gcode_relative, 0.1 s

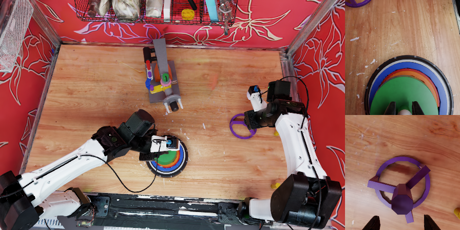R 335 -325 112, 26 7 -96, 27 -96 0, 48. L 200 1 133, 4 -64 -77, -100 2 -7, 16. Camera 24 -38 890, 38 2 -93, 5 -100 -1

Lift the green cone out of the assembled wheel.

T1 G91 G1 X0.0 Y0.0 Z0.0 A0.0 B0.0 C0.0 S48.2
T2 G91 G1 X0.5 Y1.0 Z2.5 A-0.1 B0.0 C0.2 S0.0
